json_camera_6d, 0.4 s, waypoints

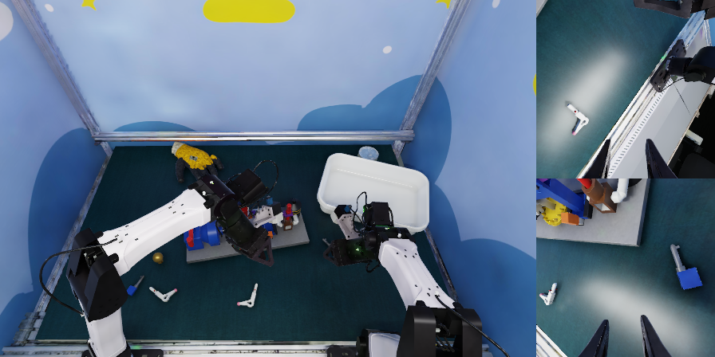R 176 210 850, -50 31 81, 86 3 51, 27. L -8 197 744, 51 74 43, 58 7 -81, 32. Camera 883, 0 -64 -77
{"right": {"position": [0.176, 0.210, 0.850], "rotation": [-0.132, -0.951, 0.278, 0.857, 0.031, 0.514], "gripper": 0.027}, "left": {"position": [-0.008, 0.197, 0.744], "rotation": [0.631, -0.666, 0.398, 0.581, 0.065, -0.811], "gripper": 0.032}}

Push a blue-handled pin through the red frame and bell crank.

{"right": {"position": [0.216, 0.210, 0.850], "rotation": [-0.236, -0.966, -0.106, 0.807, -0.256, 0.533], "gripper": 0.029}, "left": {"position": [-0.003, 0.234, 0.766], "rotation": [0.527, -0.550, 0.649, 0.813, 0.101, -0.574], "gripper": 0.031}}
